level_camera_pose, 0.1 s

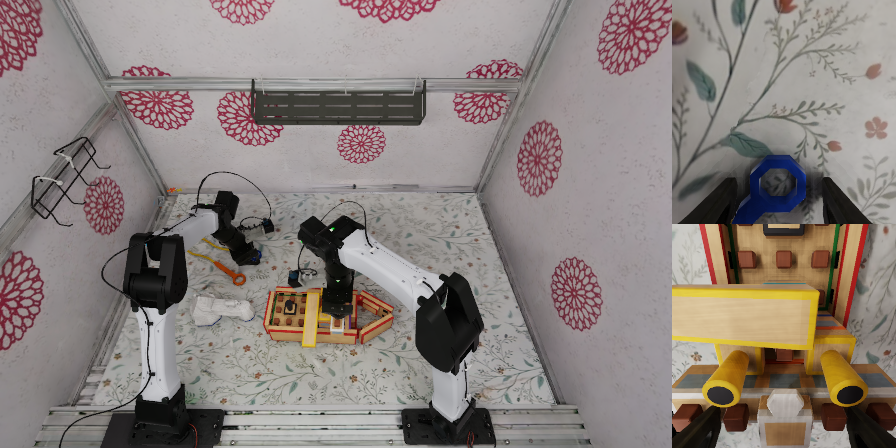R -3 749 384, 0 100 0, 6 0 100, 91. L -270 875 598, 31 94 15, 44 0 -90, 61. Camera 890, -1 77 63, 100 1 0
R499687346500600500506500600091 L433719399531594515544500410061

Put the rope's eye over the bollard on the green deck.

L432719400531594515544500410057
